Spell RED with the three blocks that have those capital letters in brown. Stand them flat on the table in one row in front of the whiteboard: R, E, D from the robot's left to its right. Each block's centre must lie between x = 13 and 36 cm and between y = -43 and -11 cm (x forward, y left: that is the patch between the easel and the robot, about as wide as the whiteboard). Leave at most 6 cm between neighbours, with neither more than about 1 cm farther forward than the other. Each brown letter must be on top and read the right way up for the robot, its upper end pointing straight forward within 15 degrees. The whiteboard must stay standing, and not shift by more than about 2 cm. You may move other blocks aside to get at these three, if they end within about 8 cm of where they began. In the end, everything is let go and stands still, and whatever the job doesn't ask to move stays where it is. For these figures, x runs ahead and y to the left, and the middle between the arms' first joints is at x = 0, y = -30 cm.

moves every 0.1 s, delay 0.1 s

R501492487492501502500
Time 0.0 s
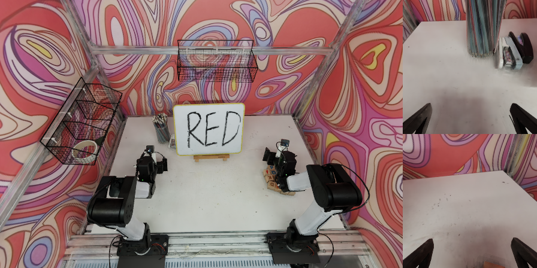C550 R595701389514533593599502484094 L436705380492545589600505506094

R501484475484501503500
R501478463479502504500
R502482457475502506500
R501504466476502505500
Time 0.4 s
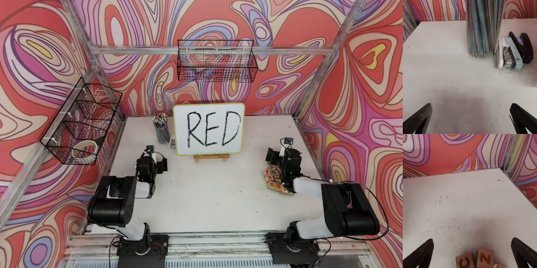C550 R595692382515541590599502483094 L436705380492545589600505506094

R501520459471502505500
R502524453469503505500
R501512463477502505500
R502501462480503505500
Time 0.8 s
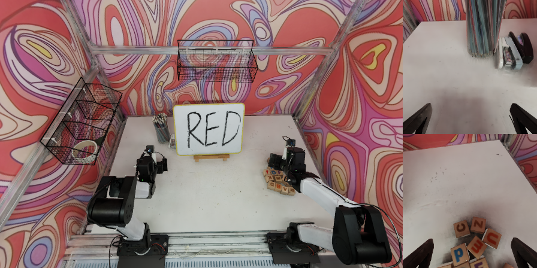C550 R596695371514563577598501481094 L436705380492545589600505506094

R502501458478503506500
R502501465482503505500
R501499464482503505500
R500501464482502504500
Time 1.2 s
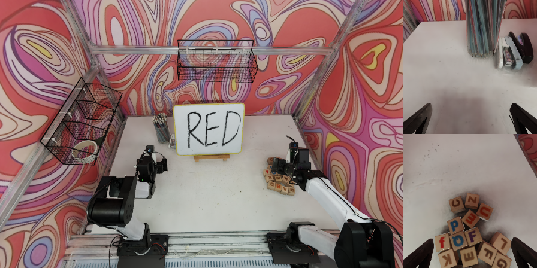C550 R596695361513576564598501479094 L436705380492545589600505506094

R501499465482502504500
R501496474488502503500
R501496477490502503500
R500496479491502503500
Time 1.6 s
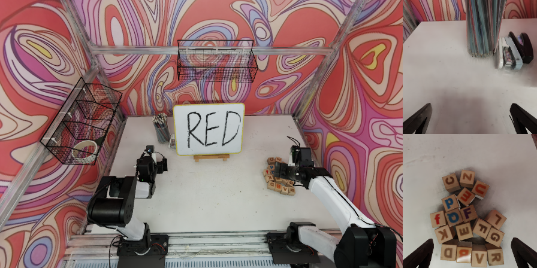C550 R596696352512586550598500478094 L436705380492545589600505506094

R501493482492502503500
R500492485494502503500
R500492487495502503500
R500493487495502502500
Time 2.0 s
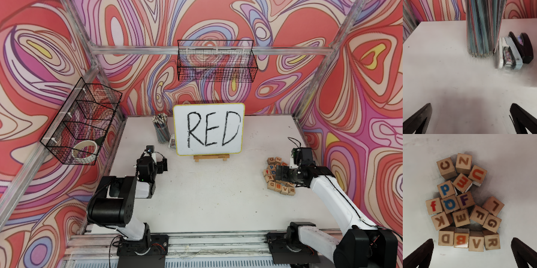C550 R597696347511590542597499477094 L436705380492545589600505506094

R500492488495502502500
R500491489496502502500
R501492491497502502500
R501493494
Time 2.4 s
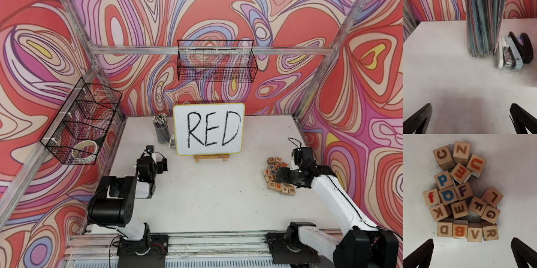C550 R597696344510592537597499477094 L436705380492545589600505506094

R500492497
R500491499
R500491500
R500491500
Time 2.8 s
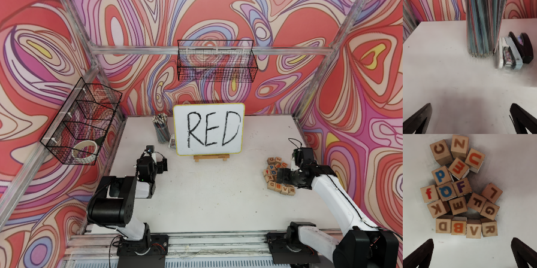C550 R597697343510593535597499476094 L436705380492545589600505506094

R500491500
R500491501
R500491501
R500491501
R500491501
R500491501
R500493500
R500496499
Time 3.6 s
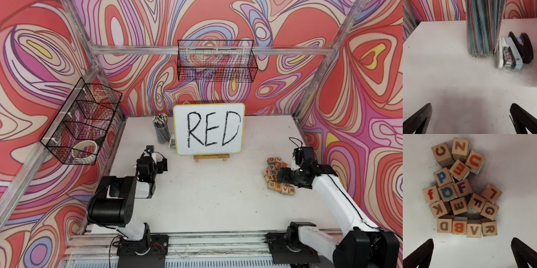C550 R597695343509593536597500476094 L436705380492545589600505506094

hold
hold
hold
hold
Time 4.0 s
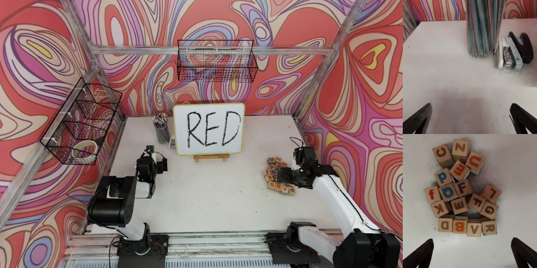C550 R597695343509593536597500475094 L436705380492545589600505506094

hold
R495499502500508500460
R488499504500516501460
R483500506500523501460
R485503505499528500460
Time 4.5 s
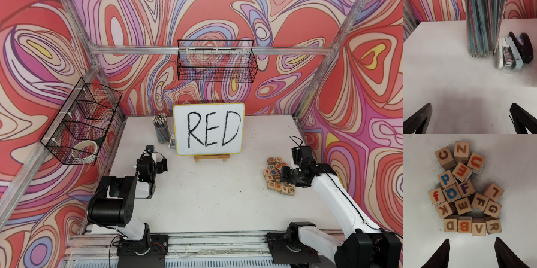C550 R593694344510593536595502469051 L436705380492545589600505506094

R488503503498531499461
R490502503498533498481
R490502503499534498500
R491503502499534498500
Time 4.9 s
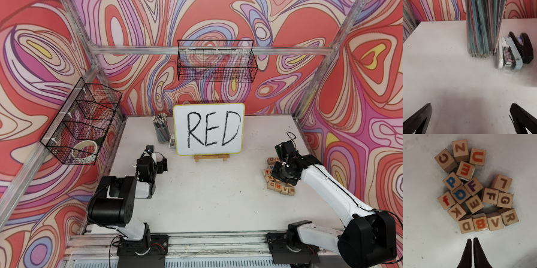C550 R586694346516594531584503446005 L436705380492545589600505506094

R491504500499534498500
R491504499498533497500
R490506499498532497500
R491507498498532496500
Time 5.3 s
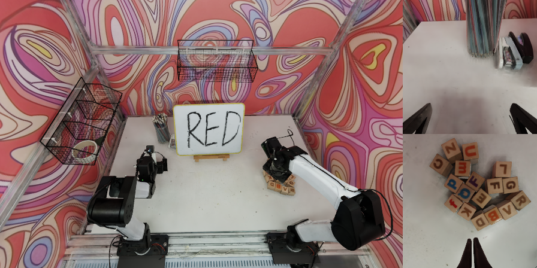C550 R580694349523594524564504424005 L436705380492545589600505506094

R492511497498532496500
R493512496497532496500
R496516495497531496500
R498518495497531496500
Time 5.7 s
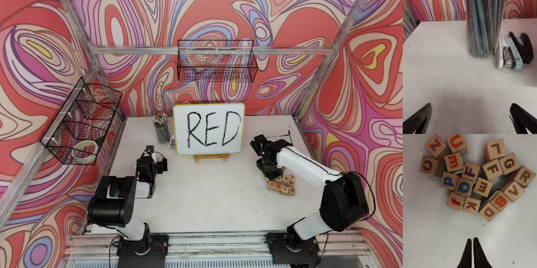C550 R574696351528595515539503408005 L436705380492545589600505506094

R500521493497530496500
R501521492496528496500
R502516490496521497500
R502514490496512497500
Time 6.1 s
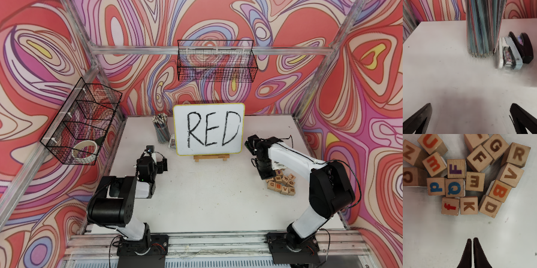C550 R573702352531595506511503401005 L436705380492545589600505506094

R503512490496506497500
R504514490495503496500
R505517491495501496500
R505519490495500496500
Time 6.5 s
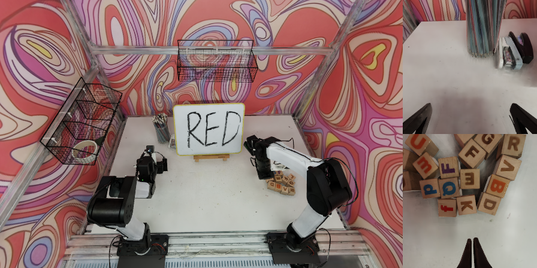C550 R572703352531595505502504400005 L436705380492545589600505506094

R505520489495499496500
R505517489494499496500
R505514490494499496500
R505512489494499496500
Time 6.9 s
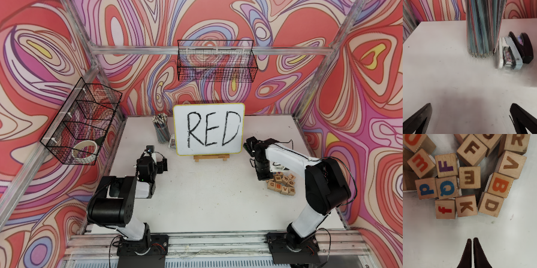C550 R572706352531595505502504400005 L436705380492545589600505506094

R505511489494499496500
R506510488494499495500
R506510488494499495500
R506510488494499495500
R507510488494499495500
R507510488494499495500
R507510488494499495500
R507510488494499495500
R507510488494499495500
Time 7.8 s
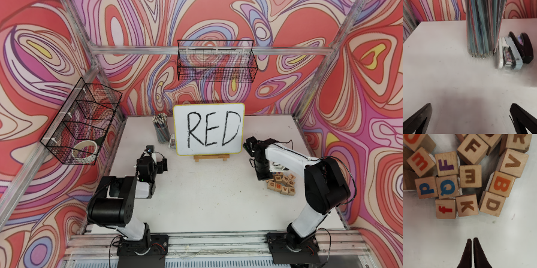C550 R572706352531595504501504400005 L436705380492545589600505506094

R506508490495499496500
R504504493497499497500
R503501496498499497500
R503500497
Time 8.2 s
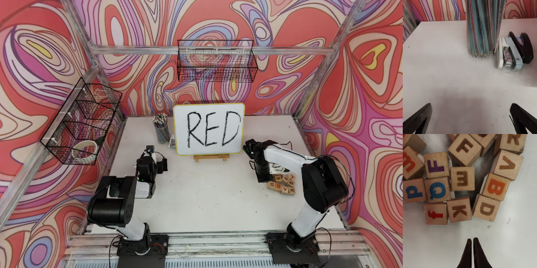C550 R573709350532595501501500400005 L436705380492545589600505506094

R503500497
R503499497
R503499497
R503499497
R503499497
R503499497
R503499497
R503500498
R502500499
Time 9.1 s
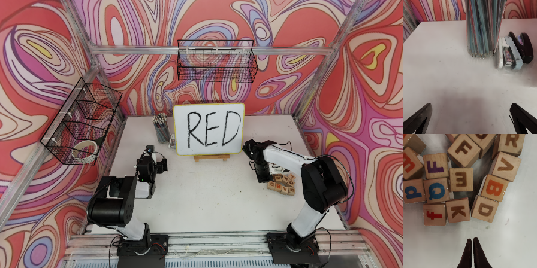C550 R573709350534594500502500400005 L436705380492545589600505506094

hold
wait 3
R500511496
R500522494
R500528494
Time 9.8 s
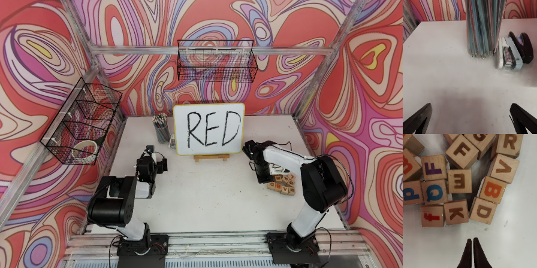C550 R574710348535594499502498400005 L436705380492545589600505506094

R498528500
R498518506504501503500
R500510508505502503500
R504503506505504503500
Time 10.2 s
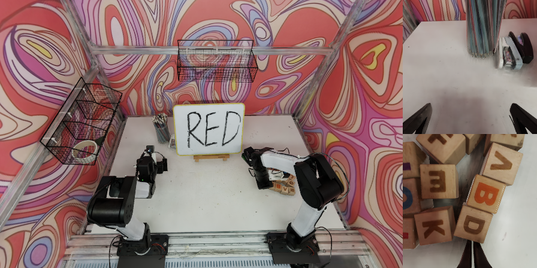C550 R575718345536593497503496400005 L436705380492545589600505506094

R508501504504506502500
R512499501503507502500
R513497499504507502500
R514496497504507502500
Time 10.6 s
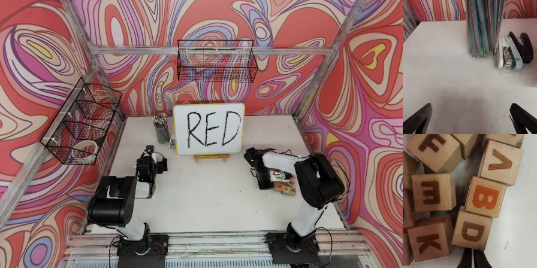C550 R578719345536593495498496400005 L436705380492545589600505506094

R515496496504507502500
R515496497504508502500
R515496497505508502500
R513495498505507502500
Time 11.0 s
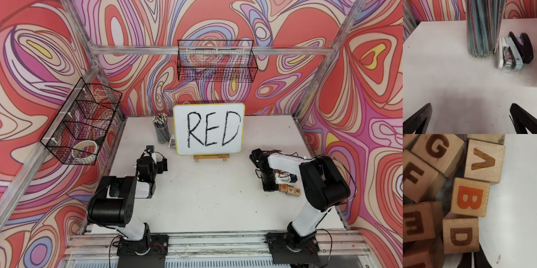C550 R583719342536593492491495401005 L436705380492545589600505506094

R513495498505507502500
R511496499504506502500
R509496500504505502500
R504496502504503502500
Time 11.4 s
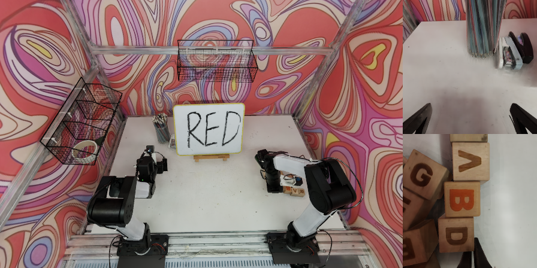C550 R587719339535593490485496401005 L436705380492545589600505506094

R501495504505502502500
R497486505505501503515
R495477506505500504515
R499467505504499506534
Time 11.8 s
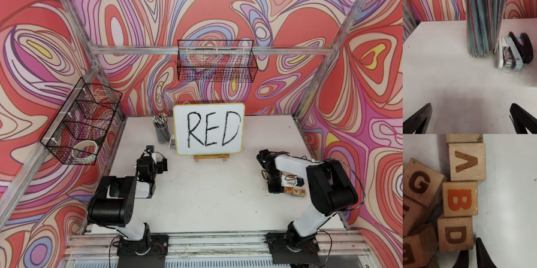C550 R588718339535593491483497401015 L436705380492545589600505506094

R503461504504498507526
R506470502503497508514
R507482499501497507500
R505492499500496506500
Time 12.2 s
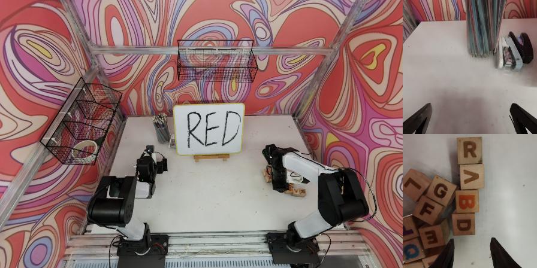C550 R590709340532595495483500401045 L436705380492545589600505506094

R504496501501496506500
R504496502502496507500
R502496502502497506500
R499496503503497505500
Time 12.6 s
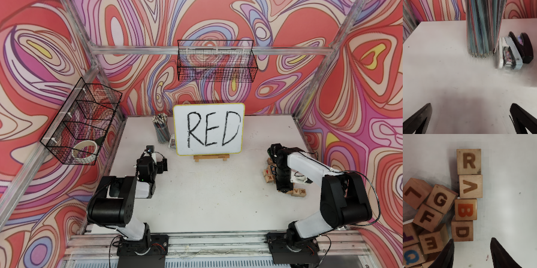C550 R593708339529595493485498401045 L436705380492545589600505506094

R496497503503497504500
R496497503503498504500
R496497503503499504500
R496497504503499504500
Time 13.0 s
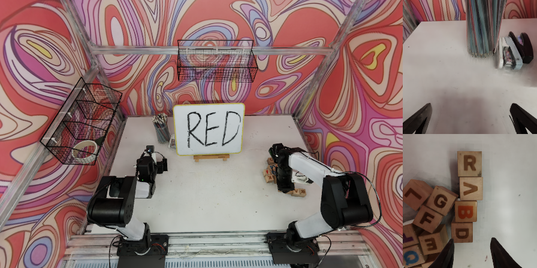C550 R593708339528596493486497401045 L436705380492545589600505506094

R496497504503499504500
R496497504503499504500
R496497504503499504500
R497497504503499503500
R497497504503499503500
R497497504503499503500
R497497504503499503500
R501502506503498503500
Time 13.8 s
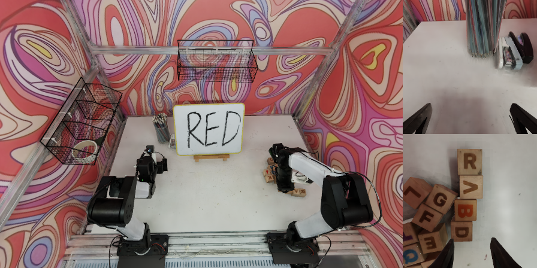C550 R592708339528596493487497401045 L436705380492545589600505506094

R503505508503497502500
R503506509503497502500
R501508508503497502500
R500510507503498502500
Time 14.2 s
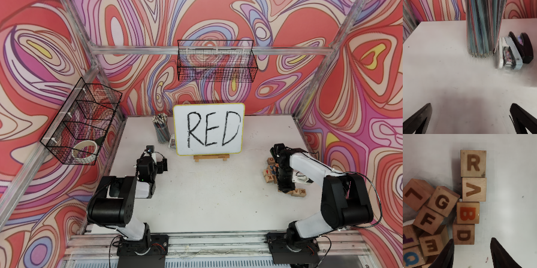C550 R593709340527596495488498401045 L436705380492545589600505506094

R500512505
R499512505
R499511506
R498510506
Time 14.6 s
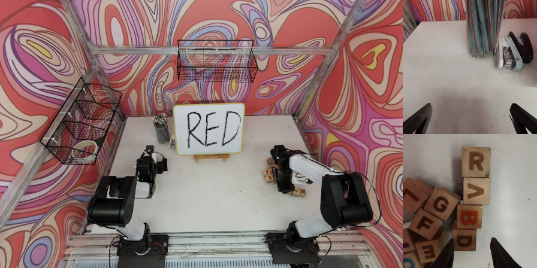C550 R594712340527596496489499401045 L436705380492545589600505506094

R498509504
R498508502
R498508500
R498508498
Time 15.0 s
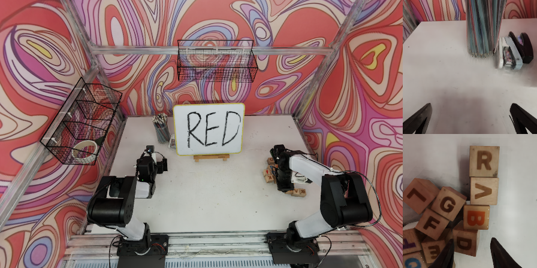C550 R594712342527596498489501401045 L436705380492545589600505506094

R498507497498500502500
R498507497498499502500
R497507496497499502500
R498507496497500502500
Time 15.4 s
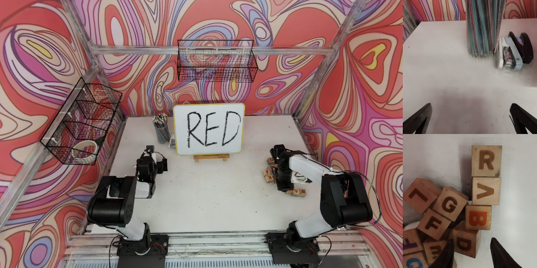C550 R594712342527596499489502401045 L436705380492545589600505506094

R498507496497500502500
R497507496497499502500
R497507495497499502500
R497506495497500502500
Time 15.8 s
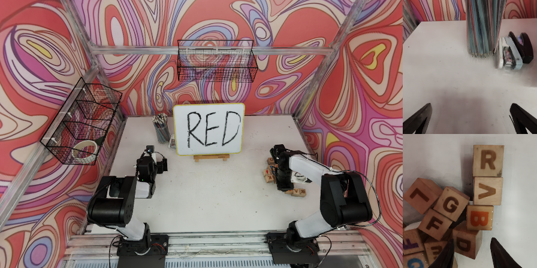C550 R594712343528596500489503401045 L436705380492545589600505506094

R498506494497500502500
R498506494497500502500
R497497499502499503500
R496488504507499503500
R496488503506499503500
R497490504506499503500
R498495502503500503500
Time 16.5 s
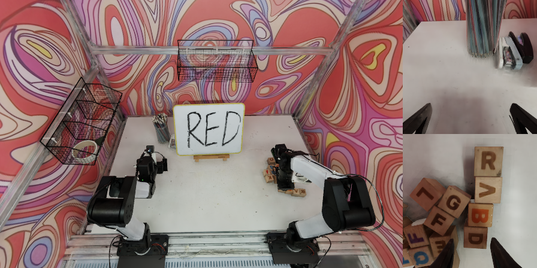C550 R594710343527596503489506401045 L436705380492545589600505506094

R497498502
R498498502
R498498502
R498498502
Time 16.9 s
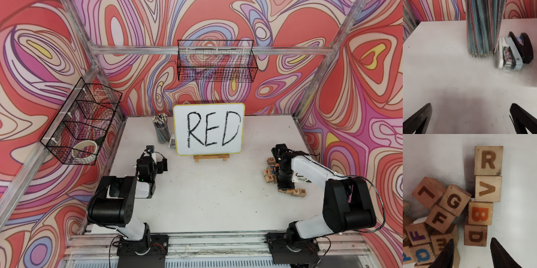C550 R593710343526597504489507401045 L436705380492545589600505506094

R498498502
R498498502
R498498502
R499498502
R499498502
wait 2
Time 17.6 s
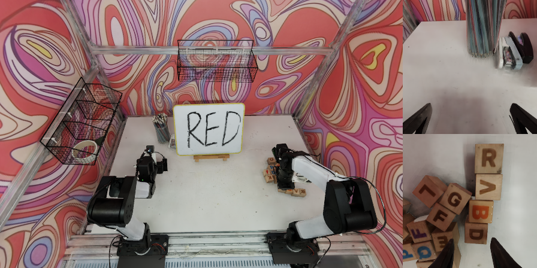C550 R593709343525597505489508401045 L436705380492545589600505506094

hold
R500505499498499499500
R501509498495499499500
R501514496493500499500
R501516494492500499500
R501513496493500499500
